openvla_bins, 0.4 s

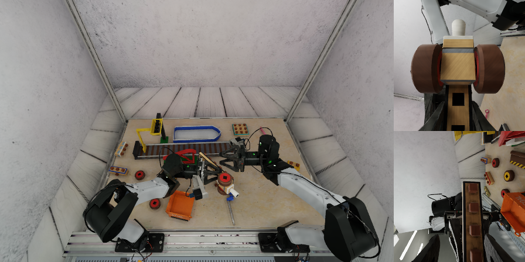R 104 115 713, -99 3 14, 12 73 67, 52. L 90 168 681, 99 4 -14, 6 78 62, 31. Camera 880, -1 -66 -75

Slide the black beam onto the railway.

129 127 128 128 128 128 146 128 128 129 127 129 129 0
